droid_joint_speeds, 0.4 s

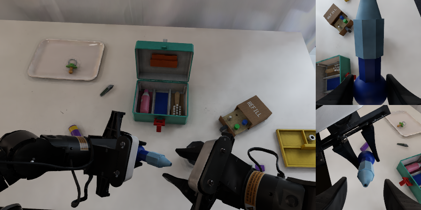R joints 63 52 -42 -11 26 12, 121 -21 274, 37 75 -54, 90 -44 1, 45. L joints -46 58 -38 -34 36 86, 161 60 210, 26 -65 -71, -88 14 -45, 37. Camera 6 10 693, 50 2 -87, 5 -100 1

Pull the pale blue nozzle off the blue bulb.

[-0.03, 0.12, 0.03, 0.01, -0.16, -0.01, 0.55, -0.01, 0.00, 0.00, 0.00, 0.00, 0.00, 1.00]
